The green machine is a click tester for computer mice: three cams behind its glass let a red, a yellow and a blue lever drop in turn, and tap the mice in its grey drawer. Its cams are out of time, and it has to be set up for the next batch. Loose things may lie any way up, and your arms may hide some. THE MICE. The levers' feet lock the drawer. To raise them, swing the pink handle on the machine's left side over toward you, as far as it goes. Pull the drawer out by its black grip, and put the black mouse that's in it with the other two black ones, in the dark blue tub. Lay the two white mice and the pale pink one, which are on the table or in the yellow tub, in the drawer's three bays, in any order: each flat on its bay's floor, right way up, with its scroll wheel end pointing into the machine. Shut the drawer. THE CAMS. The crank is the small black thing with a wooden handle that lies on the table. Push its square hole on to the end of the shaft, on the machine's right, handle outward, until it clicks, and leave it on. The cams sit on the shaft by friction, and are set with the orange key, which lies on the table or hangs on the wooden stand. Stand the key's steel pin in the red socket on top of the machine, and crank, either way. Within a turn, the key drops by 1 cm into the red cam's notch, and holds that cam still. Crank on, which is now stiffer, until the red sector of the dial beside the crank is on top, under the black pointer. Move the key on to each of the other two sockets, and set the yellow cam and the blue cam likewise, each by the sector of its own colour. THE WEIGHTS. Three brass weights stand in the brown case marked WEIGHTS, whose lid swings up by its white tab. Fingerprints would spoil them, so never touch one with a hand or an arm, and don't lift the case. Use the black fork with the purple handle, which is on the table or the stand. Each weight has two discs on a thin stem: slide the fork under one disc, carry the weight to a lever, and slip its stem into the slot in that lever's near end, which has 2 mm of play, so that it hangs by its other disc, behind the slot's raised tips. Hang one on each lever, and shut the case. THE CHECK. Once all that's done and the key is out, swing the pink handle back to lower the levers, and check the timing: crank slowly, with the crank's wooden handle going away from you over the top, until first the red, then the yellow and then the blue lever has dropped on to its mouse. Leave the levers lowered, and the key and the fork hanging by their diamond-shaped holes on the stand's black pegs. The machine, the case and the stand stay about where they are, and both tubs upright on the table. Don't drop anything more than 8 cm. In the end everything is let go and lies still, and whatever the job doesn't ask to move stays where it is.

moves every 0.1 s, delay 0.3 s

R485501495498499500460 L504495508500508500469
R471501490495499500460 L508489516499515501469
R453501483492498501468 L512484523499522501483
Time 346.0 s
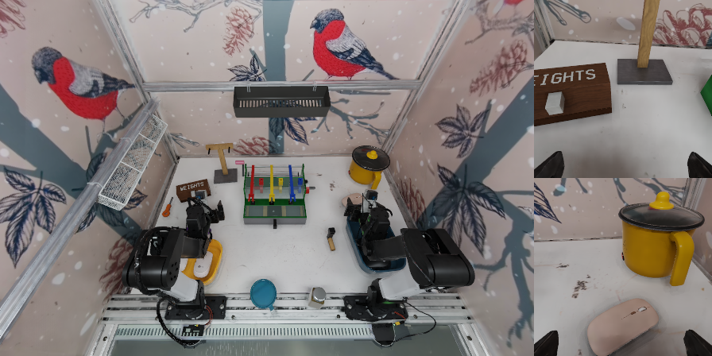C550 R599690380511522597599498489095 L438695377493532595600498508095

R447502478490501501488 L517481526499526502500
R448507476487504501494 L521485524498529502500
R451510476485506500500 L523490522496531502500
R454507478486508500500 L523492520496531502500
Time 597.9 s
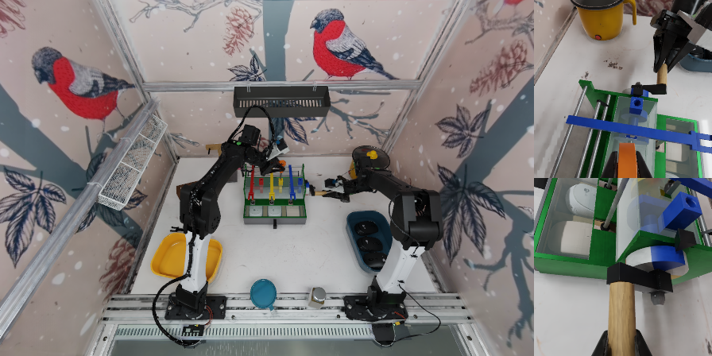C550 R560690387427565521498468595018 L517662398581557515518501402014

R500494503503500500490 L500492494
R501494504503500500490 L500492495
R501493504503500501490 L500491494
R501493504503500501490 L500491494
R500493504503500500490 L500491494
R501493504503500500490 L500491494
R501493503503500501490 L500491494
R500493504503500501490 L500491494
R500493503503500500490 L500491496
R500493504503500501490 L501494497
R501493503503500501490 L501498499
R500494503503500500490
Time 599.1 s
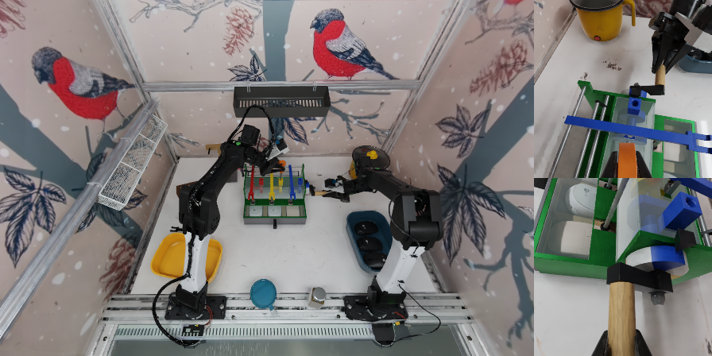C550 R560690387427565521498468595018 L516660397581556515518501402014

R500493503503500500490
R501494503503500501490
R501493504503500501490
R500493504503500500490
R500494503503500500490 L500504500
R501493504503500501490 L500507501
R501493504503500501490 L500507501
R500494503503500500490 L500503501
R500493503503500500490
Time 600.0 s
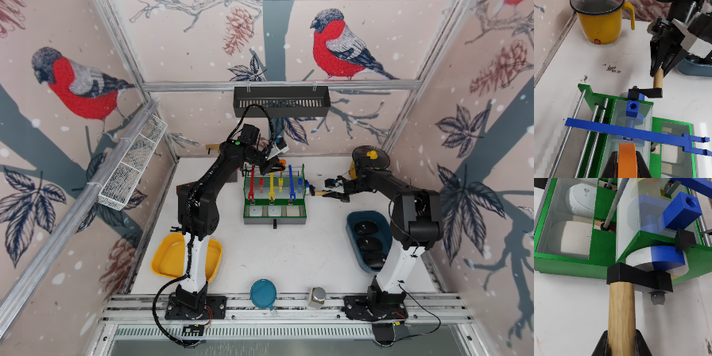C550 R560690387427565521498468595018 L517661396582556515518500402014

R501493504503500501490
R501493504503500501490
R500493503503500500490
R500493503503500500490
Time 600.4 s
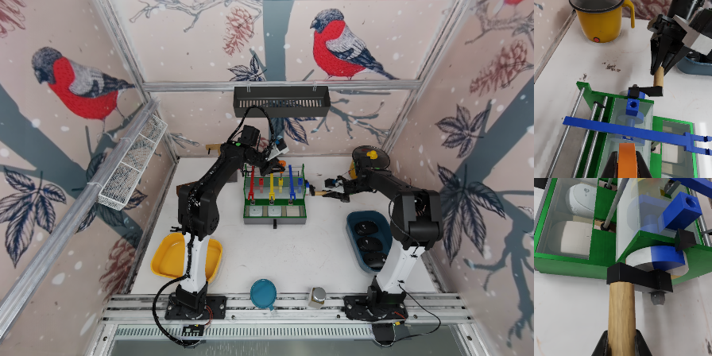C550 R560690387427565521498468595018 L517661397582556515518500402014

R501493504503500501490
R501493504503500501490
R500493504503500500490
R500493503503500501490
R501493504503500501490
R501494504503500500490
R501493504503500500490
R501493503503500501490 L500503500
R501493504503500501490 L500506500
R501493503503500500490 L500508500
R500493504503500500490 L500507500
R501494503503500500490 L499505500
R501493504503500501490 L499507499
R501493504503500501490 L499509500
R500494504503500500490 L499512500
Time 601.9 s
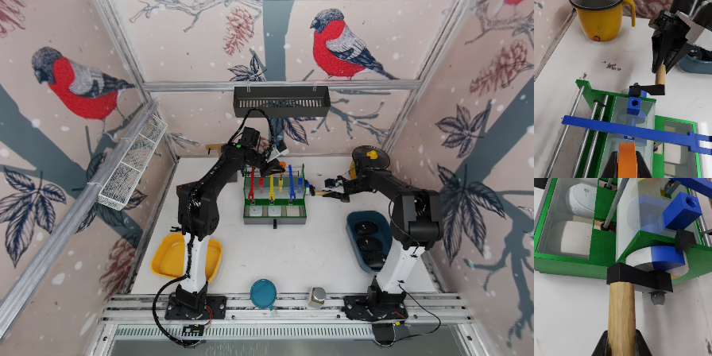C550 R560690387427565521498468595018 L517663397582555515518501402014

R500493503503500500490 L499512500
R501493504503500501490 L500512500
R501494504503500501490 L500512500
R501493504503500500490 L500512500
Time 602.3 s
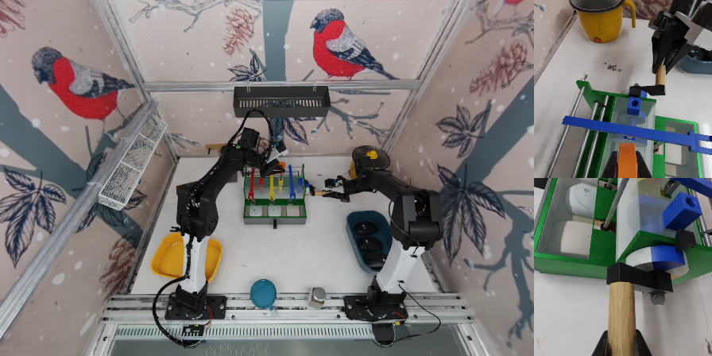C550 R560690387427565521498468595018 L517663397582554516518502402014

R500493503503500500490 L500512500
R500493504503500501490 L500512500498499502490
R501493504503500501490 L500512500498499502490
R501494504503500500490 L500511501498499502490
R500493504503500500490 L500511501497499502490
R500494503503500501490 L500511501497500502490
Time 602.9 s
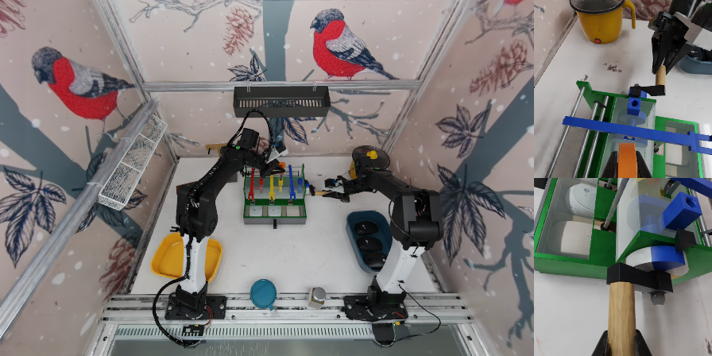C550 R560690387427565521498468595018 L517663396583554516518502402014

R501494504503500501490 L500512501497499502490
R501493504503500500490 L500511501497499502490
R500493504503500500490 L500511501497499502490
R500493504503500501490 L499510500497499502490
R501494504503500501490 L498509499497499502490
R500493503503500500490 L498512499497499502490
R500493503503500500490 L498515499497500502490
R500493504503500501490 L499518500497499502490
R501494504503500501490 L499520500497499502490
R501493503503500500490 L499520500496499503490
R501493504503500500490 L499520500496499503490
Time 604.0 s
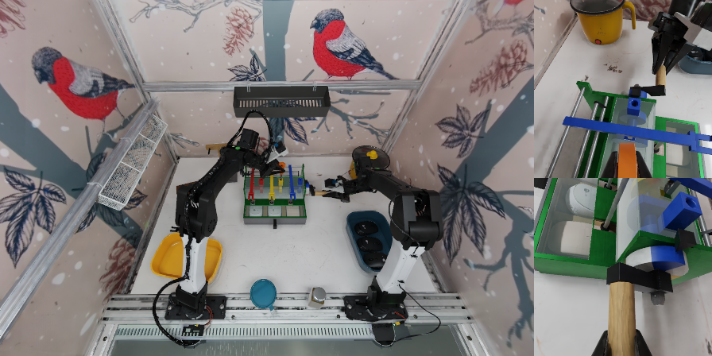C550 R560690387427565521498468595018 L516663396583553516518503402014

R501493504503500500490 L500520501495499503490
R501493504503500501490 L500520501495499503490
R500493504503500501490 L500520501495499504490
R500493503503500500490 L500520500495499504490
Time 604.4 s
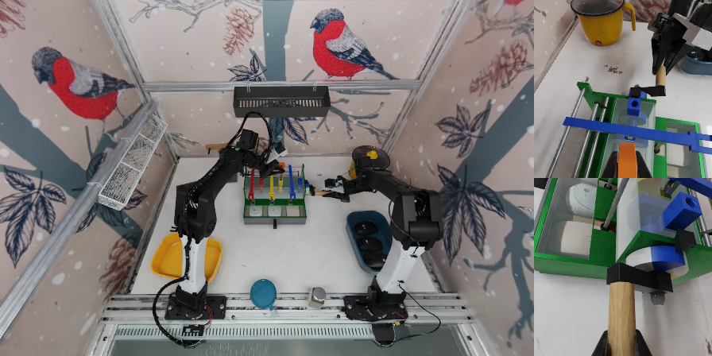C550 R560690387427565521498468595018 L516663396583553517518504402014

R501494503503500500490 L500520500495499503490
R501494504503500500490 L500520501496499504490
R500494503503500501490 L500520500495499504490
R501494504503500501490 L500520500495499504490
R501494504503500500490 L500520500495499504490
R501493504503500500490 L500520500495499504490
R501493504503500501490 L500520501495499504490
R500493504503500501490 L499516500496499503490
R500494503503500500490 L498512500496499503490
R500493504503500500490 L496509500496499503490
R501494504503500501490 L495507499496499503490
R501494504503500501490 L495507499496499503490
R500494503503500500490 L494506499496499503490
R500494503503500500490 L494506499496499503490
R501493504503500501490 L494505499496499503490
R501494504503500501490 L495505500497499502490
R500493503503500500490 L495505500497499502490
R501494504503500500490 L495505499497499502490
R501494504503500500490 L495505499496499502490
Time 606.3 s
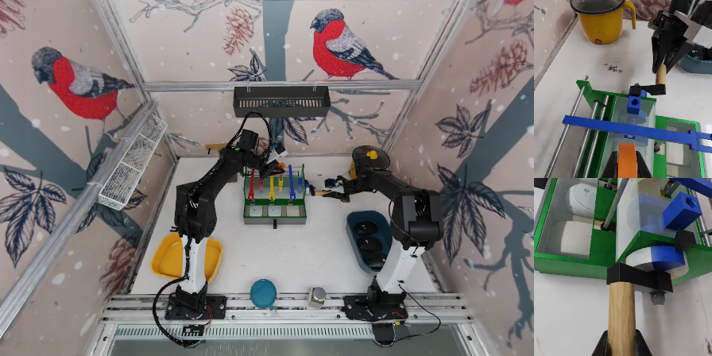C550 R560690387427565521498468595018 L516664396583553517518503402014

R501494504503500501490 L495506499496499503490
R500494504503500501490 L495506499496499503490
R501494503503500500490 L495505499496499502490
R501494504503500500490 L494505499497499502490
R501494504503500501490 L495505499497499502490
R500494504503500500490 L495505499496499502490
R501493504503500500490 L495506498496499502490
R501494504503500500490 L495509499496499503490
R501493504503500501490 L497512500496499503490
R501493504503500501490 L496512500496499503490
R500494503503500500490 L497515501496499503490
R500494504503500500490 L498517501496499503490
R501494504503500501490 L498517501496499503490
R501494504503500500490 L499517501497499502490
R501494504503500500490 L499517502497499502490
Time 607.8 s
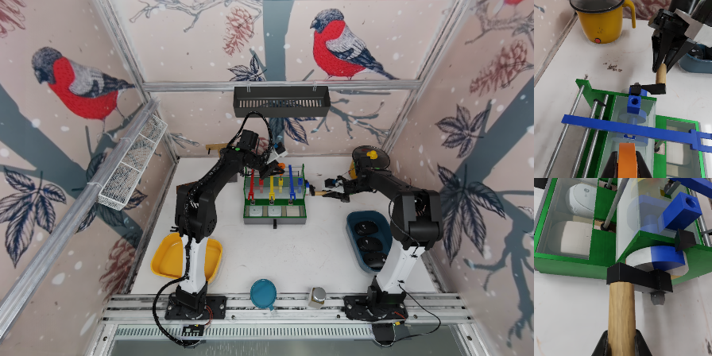C550 R560690387427565521498468595018 L516665396583554516518502402014

R500493504503500500490 L499516502498499502490
R501494504503500500490 L499512501
R501493504503500501490 L499509501
R501493504503500501490 L499507501
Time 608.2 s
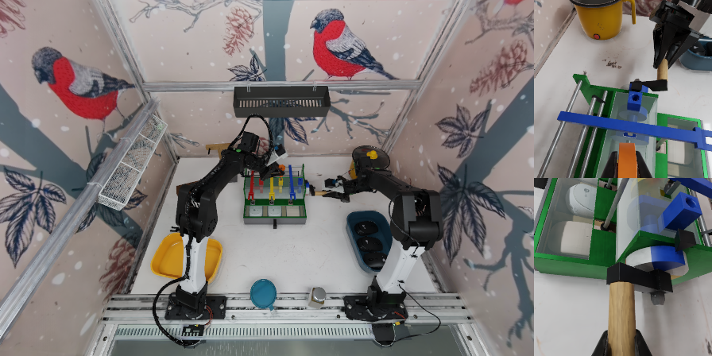C550 R560690387427565521498468595018 L516668397582555516518502402014

R500494503503500500490 L499507501
R501494503503500500490 L499506501
R501494504503500500490 L499506501
R500494504503500500490 L499506501
R500493504503500500490 L499506501
R501493504503500501490 L499506501
R501494504503500501490 L499506501
R500494504503500500490 L499506501
R500494503503500500490 L499506501
R501494504503500500490 L499505501
R501494504503500501490 L499503501
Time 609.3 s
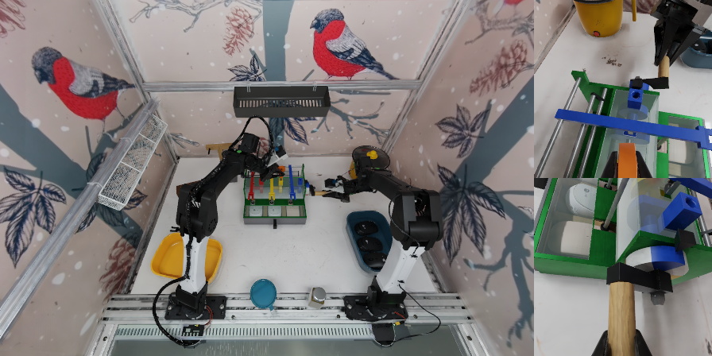C550 R560690387427565521498468595018 L516669397582555516518501402014

R501494504503500501490
R500494504503500500490
R500494504503500500490
R501489507503500500490 L499500500499500500514
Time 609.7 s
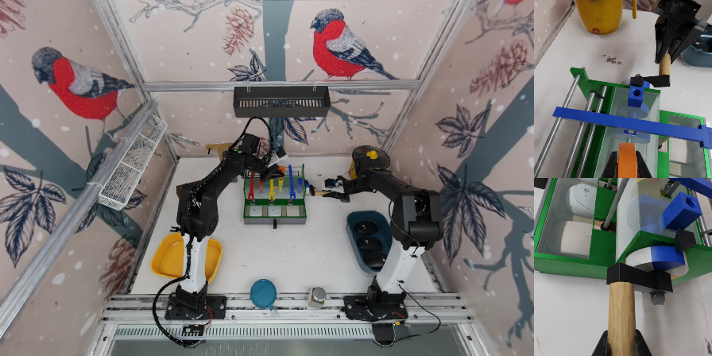C550 R560690387427565521498468595018 L516670397582556516518501402014

R501484511503500500490 L499500500499500500509
R500478522503500501490 L500504500499500500506
R500475531 L501505501500501500500
R500485537 L502508501
R500494539 L503510501501502500500
R500506540 L502507501
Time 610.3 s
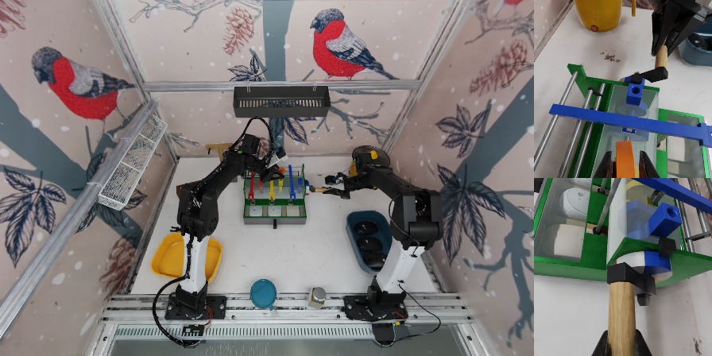C550 R560685392427564522498465594018 L516671396581557515518499402022

R501515540 L503501502503501500500
R501526535 L502497502504501499500
R501535530 L502496503504501499500
R501543519 L501495503504501499500
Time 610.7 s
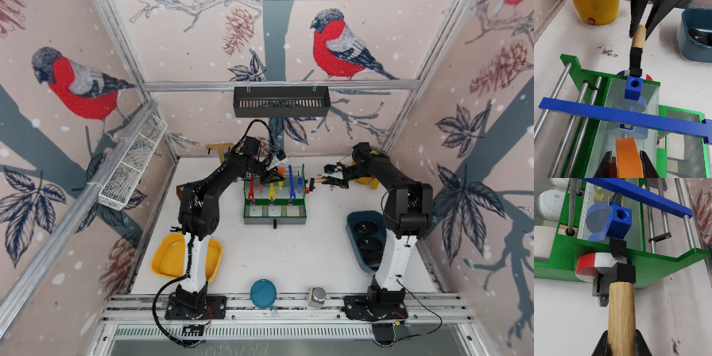C550 R560683402426564521498466594018 L516675396581558513518496402022

R500548512 L501494503504501499500
R501551499 L501494503504501499500
R501554488497501498490 L501494503504501499500
R500552475494500498490 L501494503504501499500
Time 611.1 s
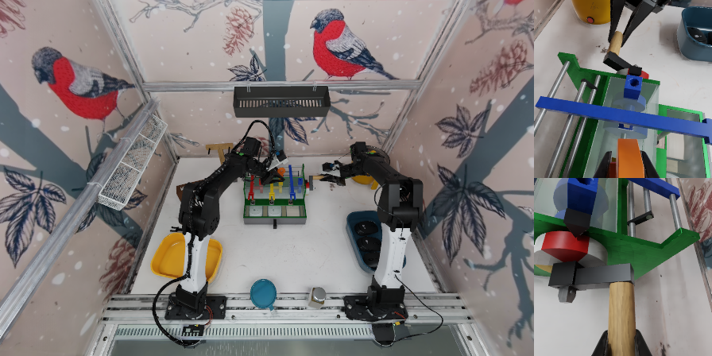C550 R560689409425562524498462592018 L517675396580558513518496402022

R501546462491500498490 L502494503504501499500
R500531452490500498490 L501494503504501499500
R500512450493500499490 L501494503503501499500
R501498475 L501495502503501499500
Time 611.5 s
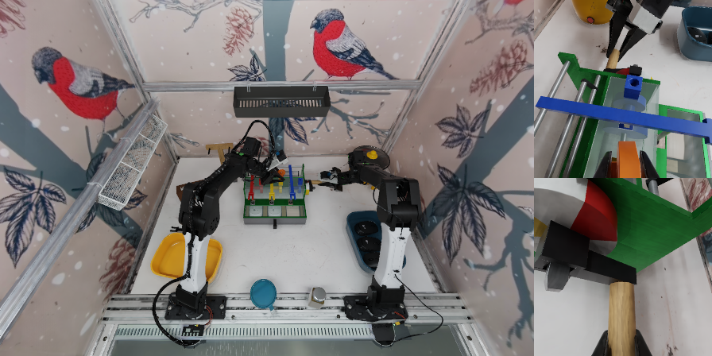C550 R560703407425561527499459591018 L517675396580558513518497402022

R501497492 L501495502503501499500
R501501508 L501495502503501499500
R501503515 L501495502
R501503515 L501495502
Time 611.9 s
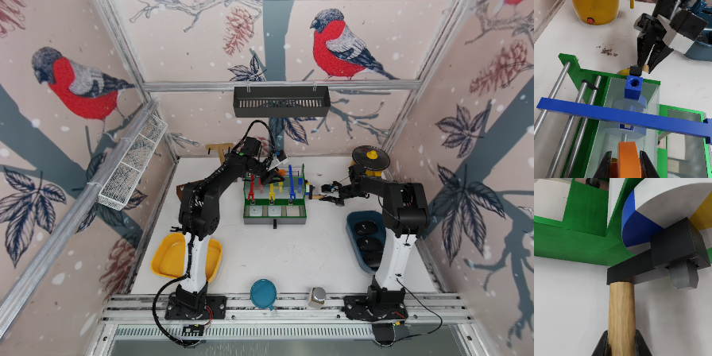C550 R560705393425563521499467594018 L517675396581558513518497402022

R501502515 L501495502
R501503513503500498490 L501495502
R501503513503500498490 L501495502
R501503513503500498490 L501496501
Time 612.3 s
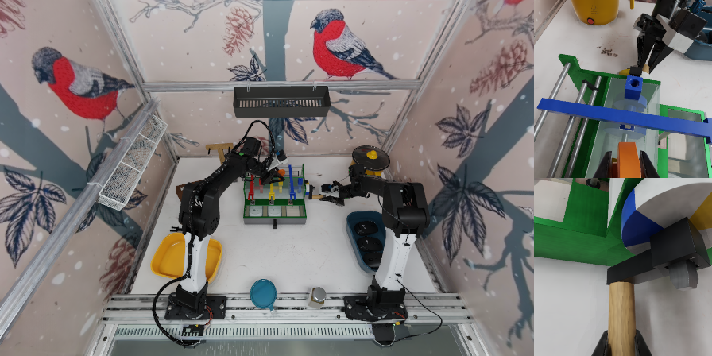C550 R560705393425563520499468595018 L517675396581558513517498401022

R501503513503500498490 L501496501
R501503513504500498490 L501496501
R501503513504500498490 L501496501
R500503513504500498490 L501496501
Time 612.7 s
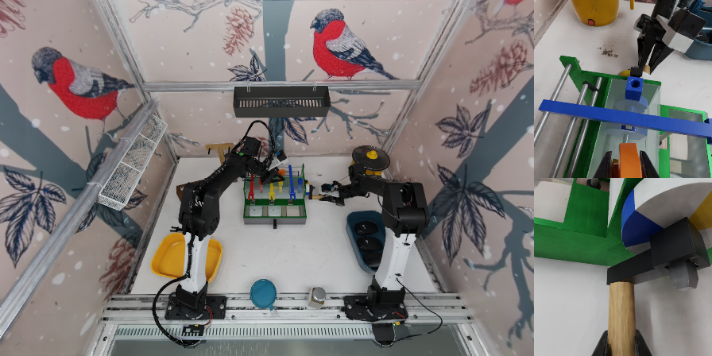C550 R560705393425563520499469595018 L517675396581558513517499401022

R500503513504500498490 L501496501
R501503513504500498490 L501496501
R501503513504500498490 L501496501
R501503513504500498490 L501496501
R500503513504500498490 L500498500
R501503513504500498490
R501502512504500498490
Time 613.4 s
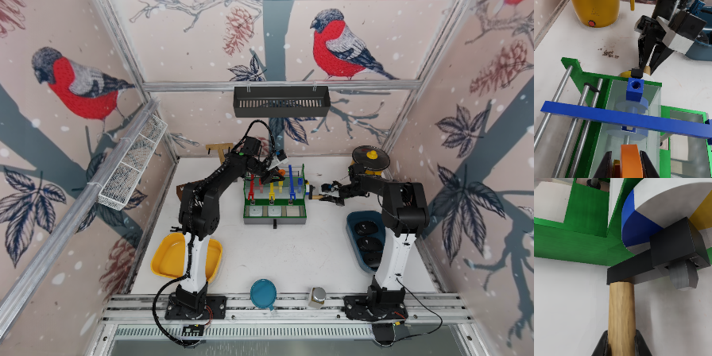C550 R560705393425563520499469595018 L517674397581557514517500401022

R500502511504500498490
R500502511504500498490
R500502510504500499490
R501502511504500499490
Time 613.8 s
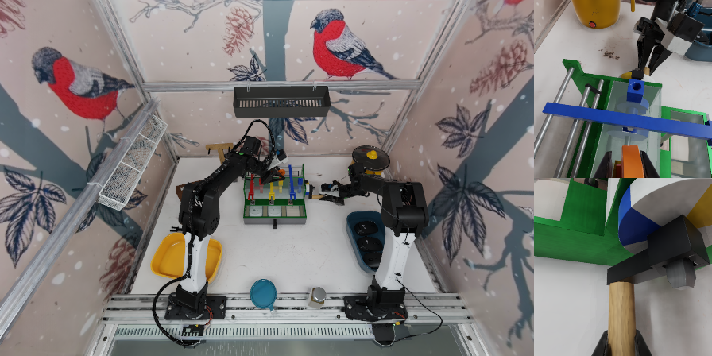C550 R560706394425564520499469595018 L517674397581557514517500401022

R501502511504500498490
R500502510504500498490
R500502510504500498490
R500502510504500499490
R501502510503500499490
R500502510503500499490
R500502515504500499490
R500502520504500499490
R500501523503500499490
R500499524503500499490
R500497519504501499490
R500497515504501499490
R500498505504500499490
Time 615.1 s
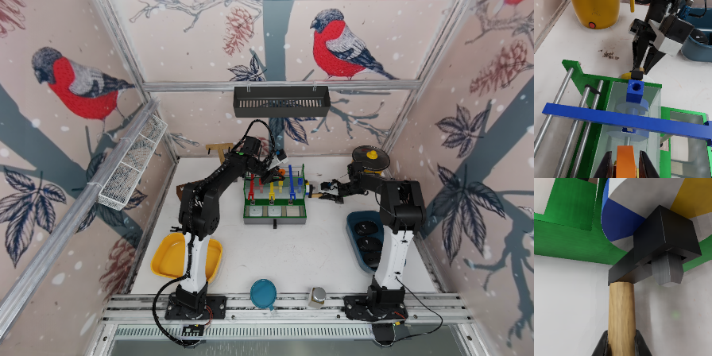C550 R560706398425564519498469595018 L517674397581557514517500401022

R500499499504500499490
R500500499504500499490
R500500500504501499490
R500499501503501498490
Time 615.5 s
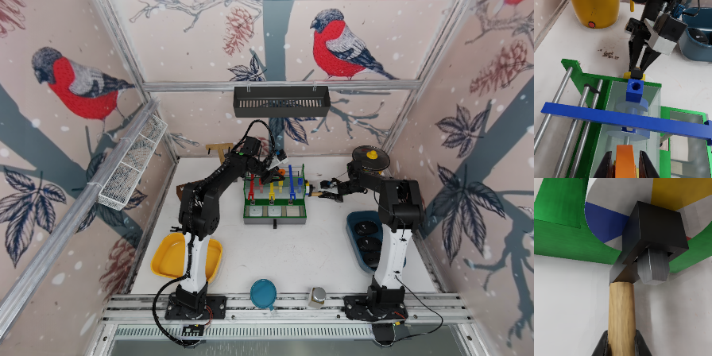C550 R560706398425564519498469595018 L517674397581557513517500401022

R500499502503501498490
R501499502
hold
hold
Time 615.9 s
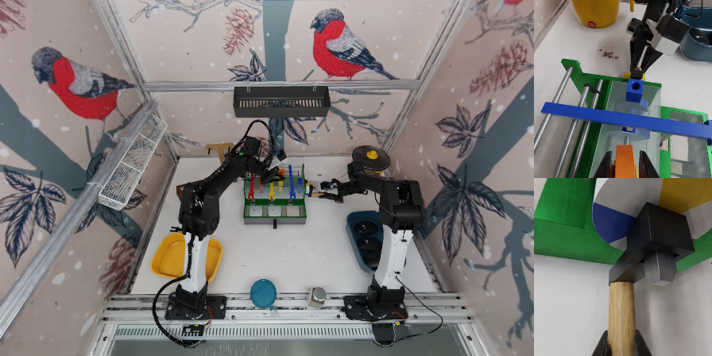C550 R560706398425563520498468595018 L517674397581557513517500401022

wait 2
R500499502
R500499502
R500499502
R500500502
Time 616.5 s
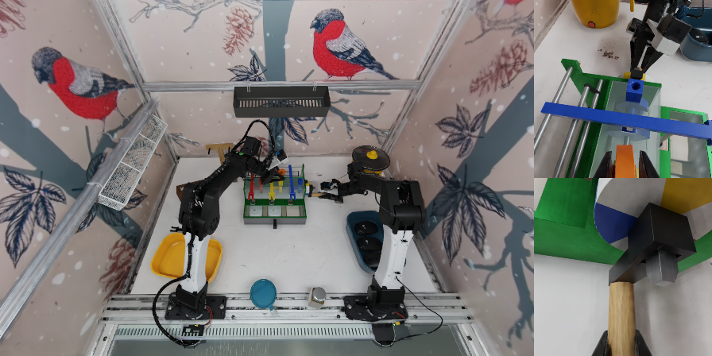C550 R560706397425563521498467594018 L517674397581557513517500401022

R500500502
R500500502 L500499500500500500540
R500500502 L500499500500500500540
R500500502 L500499500500500500540
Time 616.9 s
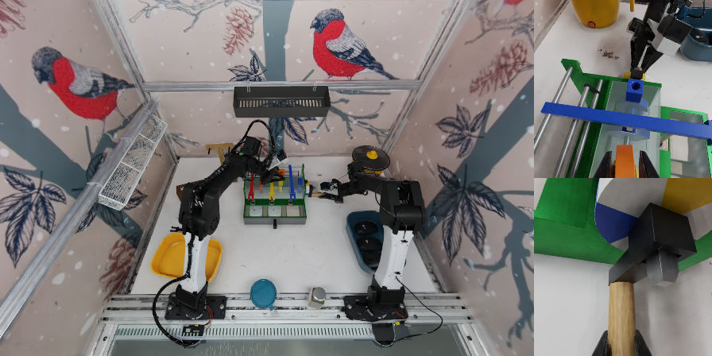C550 R560706397426563521498466594018 L517674397581557513517500401022

L500499500500500500523
L500499500500500500514
hold
hold
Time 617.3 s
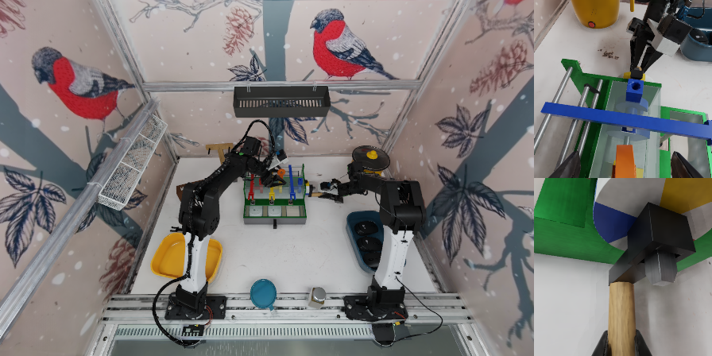C550 R560706398426564522499466594018 L517674397581557513517500401081

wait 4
L500496501500488498500
L499493502500477496500
L499489504501467495500
L502477513505461494500
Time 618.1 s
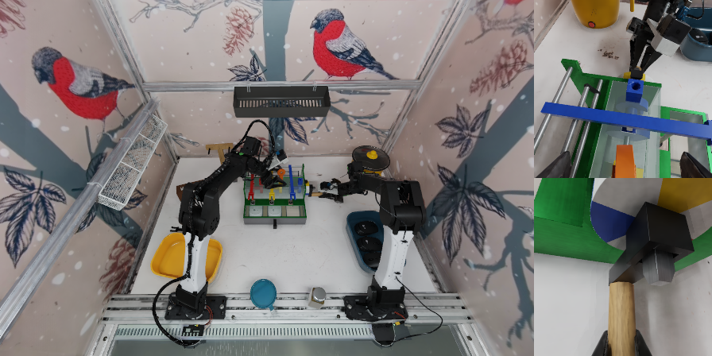C550 R561706398426564522499466594018 L517675396581557514518499402083

L502473520508458493500
L498476523508455493500
L495481523507454493500
L492483523507453493500
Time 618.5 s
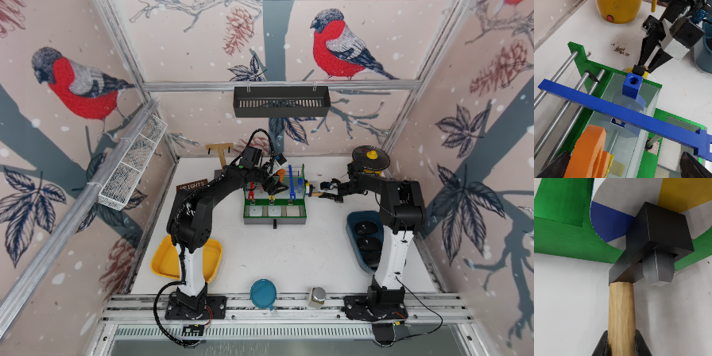C550 R561706398426564522499466594018 L518674392575556535544497410083

L490483522507452494500
L487483520506452495500
L485484518506451495500
L482486516506451496500
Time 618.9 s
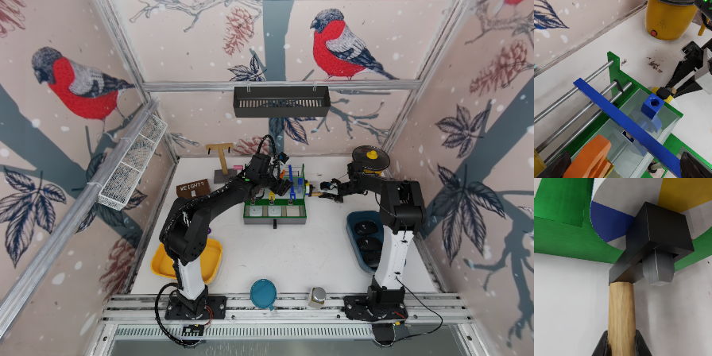C550 R561706398426564522499466594018 L519672394558553562574499432083

L482486516506451497500
L482490515505451498500
L480501513503451499500
L478510508501451501500
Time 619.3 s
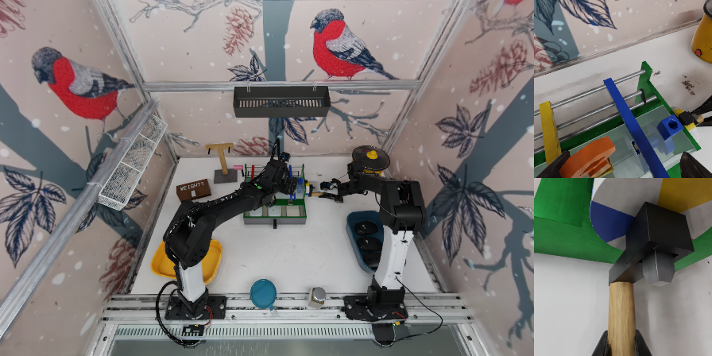C550 R561706398426564522499466594018 L520667395528548583595498469083

L478512505500462502500
L478510503501474503500
L478509501501483503500
L484506502502488503500
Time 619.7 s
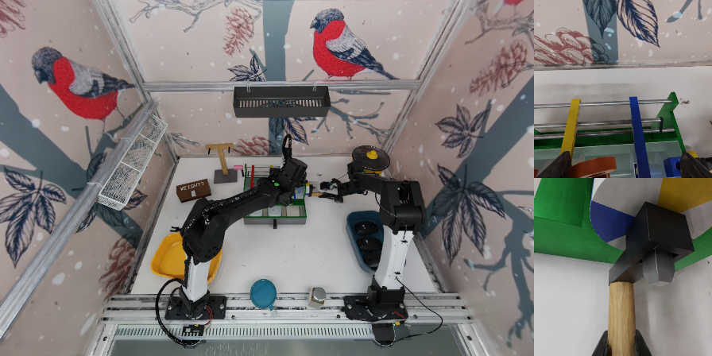C550 R561706398426564522499466594018 L520666398500548588600496502083

L489505503502491502500
L492504503502492502500
L493504504502493502500
L493503504503493502500
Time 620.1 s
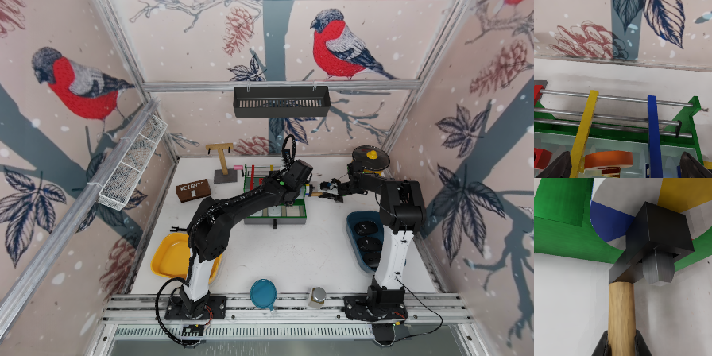C550 R560706398426564522499466594018 L517667397492549587599497510083

L493504505503494502500
L494504504503494502500
L494504504502494502500
L494504504502494502500
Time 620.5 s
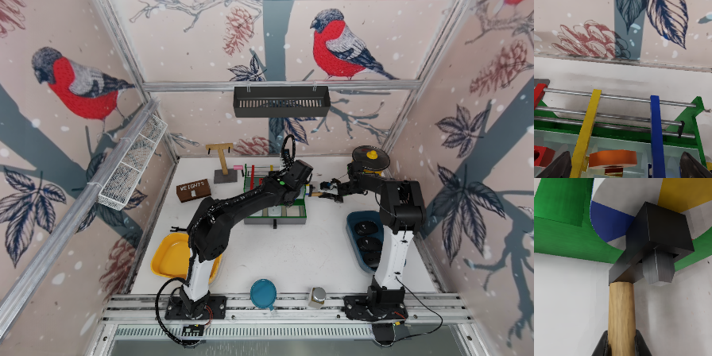C550 R560706398427564522499466594018 L516667397491549587599498512083

L494504505502494502500
L494504505503494502500
L494504505503494502500
L495504504503494502500
L494504505503494502500
L494504505503494502500
L494504505503494502500
L495504504503494502500
L494504505503494502500
L495504505502495502500
L496503504502496501500
L497503504502496501500
L497503504502496501500
L497503504502496501500
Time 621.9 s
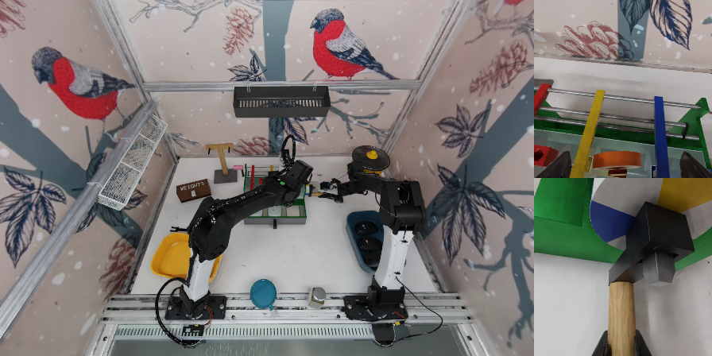C550 R560706398427564522499466594018 L516667397490548587599499513083

L497503504502496501500
L497503504502496501500
L497502503502496501500
L498500502502497500500
L499497502
L500496501
L500497501
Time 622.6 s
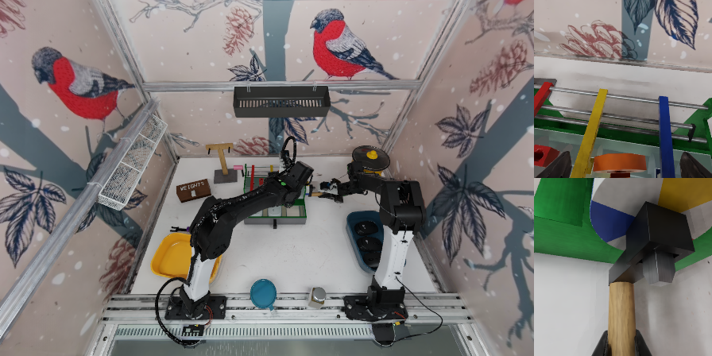C550 R560706398427564522499466594018 L515669398486548587599500515083

L500498501
L500498501
L500498501
L500498501
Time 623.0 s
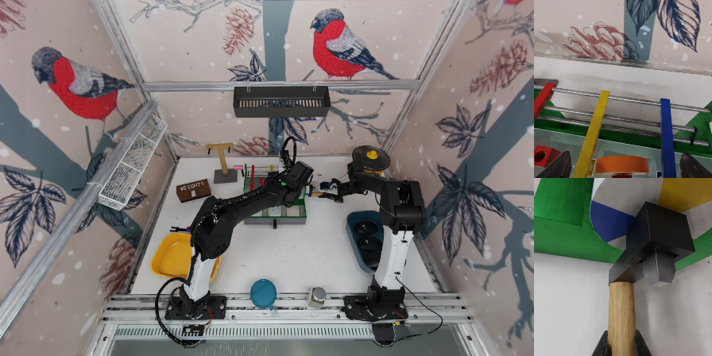C550 R560706398427564522499466594018 L515669398486547587599500516083

L500498501500500499494
L501498500500500499494
L501498500500500500488
L501499500500500500488
L500500500500500500488
L500501500500500500488
L500501500500500500488
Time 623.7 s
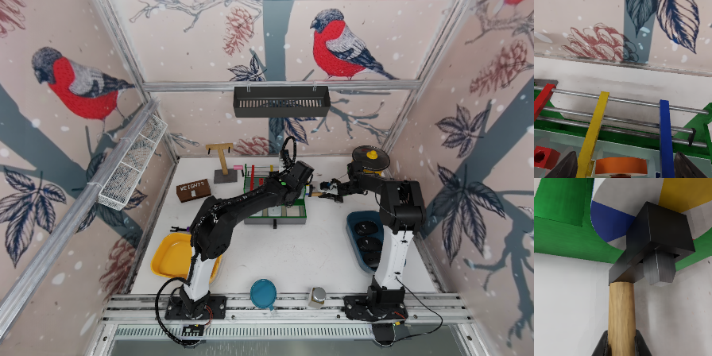C550 R560706398427564522499466594018 L515668398486547587599499516068

L500501500500500500488
L500501500500500500488
L500501500500500500488
L500501500500500500488
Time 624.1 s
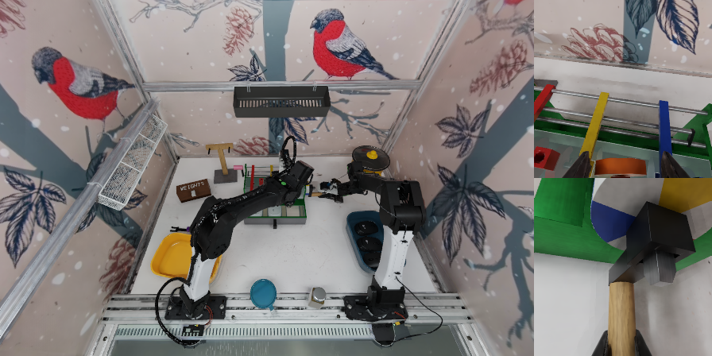C550 R560706398427564522499466594018 L515668398486547587599499516051

L499501500500500501488
L499501499499500501488
L501501499499501500488
L501501499499501500494
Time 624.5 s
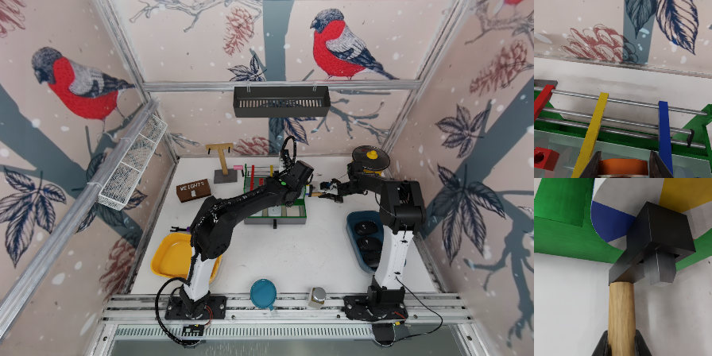C550 R560706398427564522499466594018 L515668398485546588599499517033

L501501499499501500494
L501501499499501500494
L500501499499501500504
L500501500
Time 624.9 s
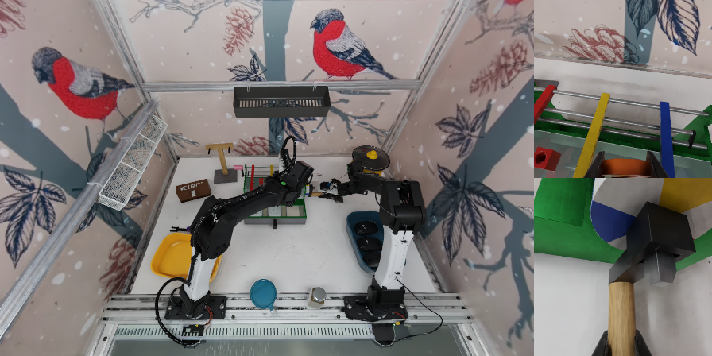C550 R560706398427564522499466594018 L515668398485546588599499517032

L501501499
L501501499
L501501499
L501495499
L501488499
L501477499
L501466499
L499451499
L499435499503500499500
L485426501505501497500
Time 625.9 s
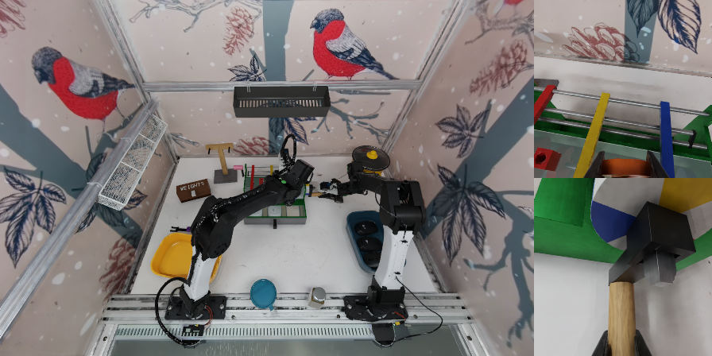C550 R560706398427564522499466594018 L515668398485549586599501517032

L471433503504501497500
L451458504500502499500
L433472506498503501500
L426480505497504501500
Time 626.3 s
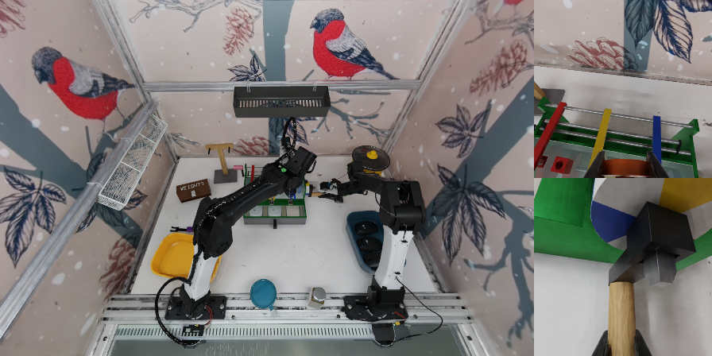C550 R560706398427564522499466594018 L514652399486548587599499516032

L430484505497506500500
L438484506499508499500
L441486507499510499500
L442487506499510499500
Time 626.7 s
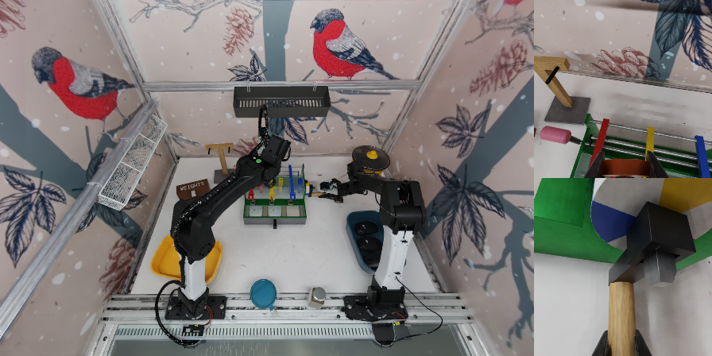C550 R560706398427564522499466594018 L489647402483552584598501519032

L442485507500511499500
L450495510500511499500
L457505513500511499500
L480522516501510499500
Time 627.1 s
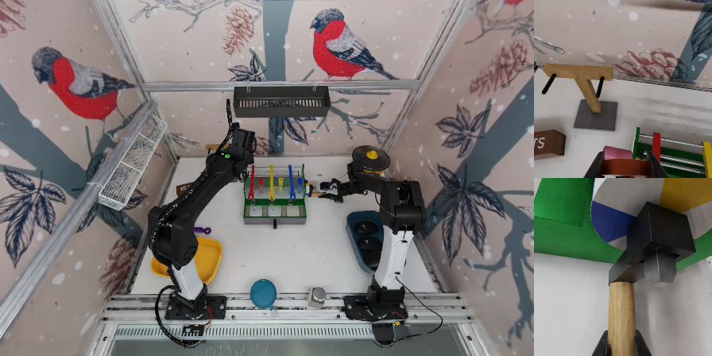C550 R560706398427564522499466594018 L466647406484555582598501518032

L499534518502510499500
L514541521503509499500
L520544524504507499500
L517531529505505499500
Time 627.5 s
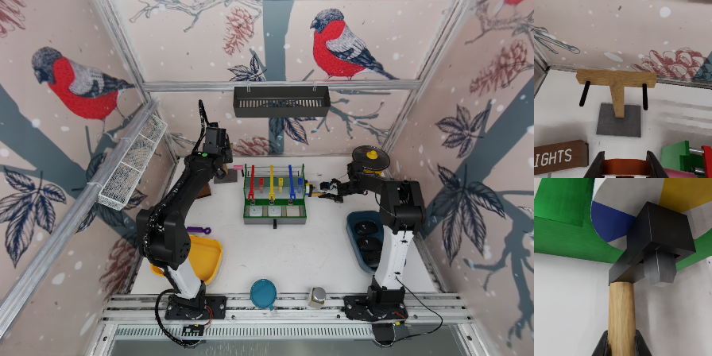C550 R560706398427564522499466594018 L451654409486558580599501516032

L516516531506505499500
L511498525507504499500
L510487516507504499500
L512485510506505498500
